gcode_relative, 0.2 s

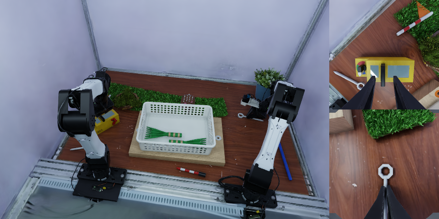R 445 -352 14, 8 51 -86, 99 -17 -2, 8. L 265 391 96, 22 26 -94, 77 -64 1, 40. Camera -440 -13 882, 70 9 -71, 15 -99 1

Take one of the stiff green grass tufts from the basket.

T1 G91 G1 X0.0 Y0.0 Z0.0 A0.0 B0.0 C0.0 S0.0
T2 G91 G1 X-4.7 Y-19.5 Z27.9 A-1.3 B-0.6 C-5.9 S40.1
